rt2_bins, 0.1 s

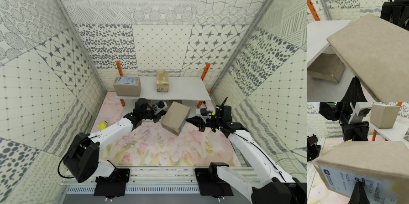R 251 -148 260, 24 94 -24, 97 -24 4, 0. L 315 -25 244, 26 -92 -28, -97 -25 -8, 0. Camera -36 57 783, 63 0 -77, 0 -100 0

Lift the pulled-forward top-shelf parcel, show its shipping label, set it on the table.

0 125 134 120 126 129 130 255 126 133 118 131 128 124 255
